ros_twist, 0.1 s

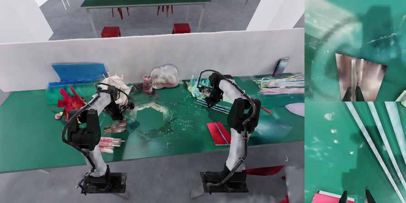R 447 -330 77, 5 -9 -100, 54 -83 10, 18. L 357 268 69, 5 -18 -98, -93 -38 2, 4. Camera -117 60 825, 63 1 -78, 0 -100 -1

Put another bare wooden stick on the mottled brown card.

right_twist: {linear: {x: -0.023, y: 0.090, z: -0.003}, angular: {x: 0.06, y: 0.03, z: -0.62}}
right_gripper: {position: 0.019}
left_twist: {linear: {x: -0.020, y: 0.126, z: -0.050}, angular: {x: -0.01, y: 0.04, z: -0.03}}
left_gripper: {position: 0.000}
